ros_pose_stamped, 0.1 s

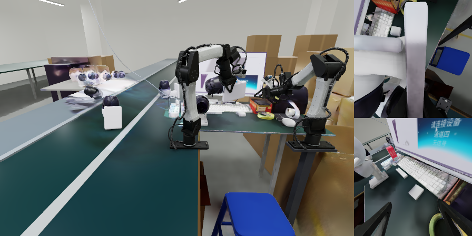R 394 -168 158, 55 74 -39, 72 -65 -24, 93. L 213 77 240, 29 -32 -90, -93 -33 -18, 18. Camera -857 344 489, 93 3 -37, 3 -100 0
right_pose: {position: {x: 0.3941, y: -0.1676, z: 0.1576}, orientation: {x: -0.787, y: -0.275, z: -0.455, w: 0.311}}
right_gripper: {position: 0.0931}
left_pose: {position: {x: 0.2128, y: 0.0767, z: 0.2403}, orientation: {x: 0.786, y: -0.578, z: 0.215, w: 0.043}}
left_gripper: {position: 0.0184}

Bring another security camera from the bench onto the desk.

right_pose: {position: {x: 0.3883, y: -0.1696, z: 0.1665}, orientation: {x: -0.782, y: -0.284, z: -0.466, w: 0.301}}
right_gripper: {position: 0.0940}
left_pose: {position: {x: 0.2232, y: 0.0054, z: 0.2132}, orientation: {x: 0.787, y: -0.572, z: 0.217, w: 0.080}}
left_gripper: {position: 0.0000}
